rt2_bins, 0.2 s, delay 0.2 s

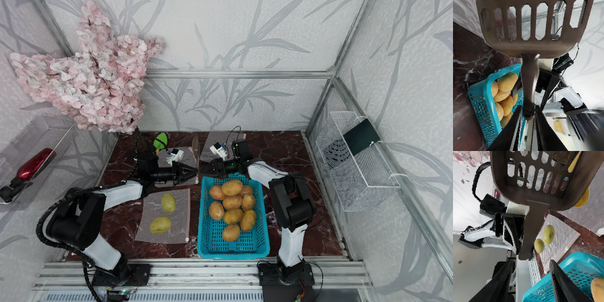R 343 5 180, -12 97 -22, 33 -17 -93, 54. L 340 48 187, 18 -97 -16, -7 -18 98, 19. Camera -121 -78 894, 63 -1 -78, 0 -100 1

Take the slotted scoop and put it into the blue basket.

0 135 119 130 137 139 120 109 127 128 129 128 126 128 217
